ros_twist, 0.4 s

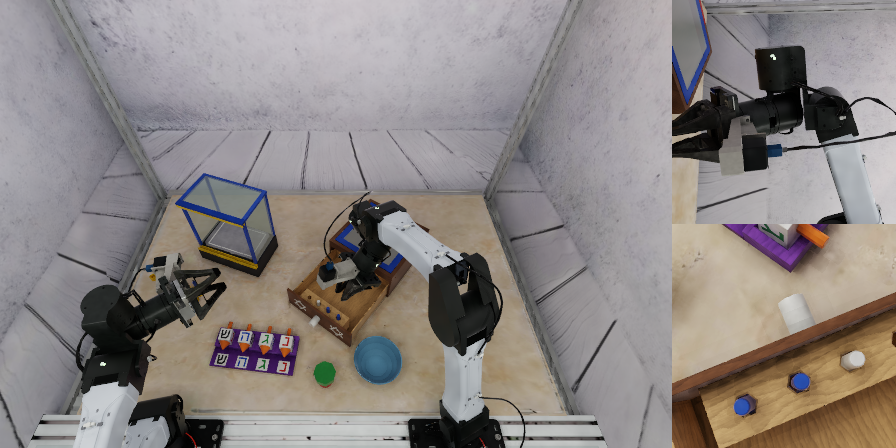R 283 -60 127, -30 49 -82, 87 50 -2, 24. L 222 190 284, 59 -81 -2, 0 -2 100, 50. Camera -141 -46 879, 65 0 -76, 0 -100 0

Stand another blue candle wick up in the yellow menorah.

right_twist: {linear: {x: -0.014, y: 0.027, z: -0.044}, angular: {x: 0.01, y: -0.01, z: 0.00}}
right_gripper: {position: 0.024}
left_twist: {linear: {x: 0.000, y: 0.000, z: 0.000}, angular: {x: 0.00, y: 0.00, z: 0.00}}
left_gripper: {position: 0.049}
